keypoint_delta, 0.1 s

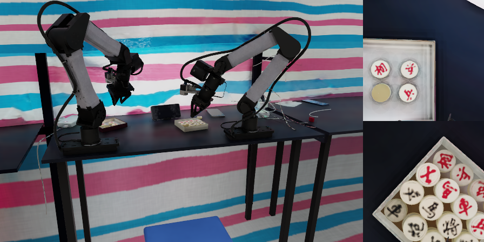R 57 305 1121, -44 87 21, 42 0 91, 34. L -281 260 1150, -30 83 46, 74 -11 67, 31. Camera 377, 0 29 96, 100 0 0

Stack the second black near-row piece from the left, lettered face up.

R498506500498497503493498495 L500500500497500497503499503
